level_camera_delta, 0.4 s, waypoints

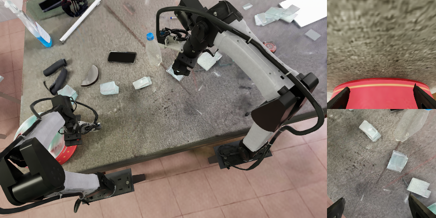R 19 533 374, -34 92 19, 37 -5 93, 91. L -478 749 157, -36 93 -11, 23 -2 -97, 90. Camera 776, -8 94 34, 100 9 0

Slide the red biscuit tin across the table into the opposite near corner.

R500500500500500500499 L458483484496496512499
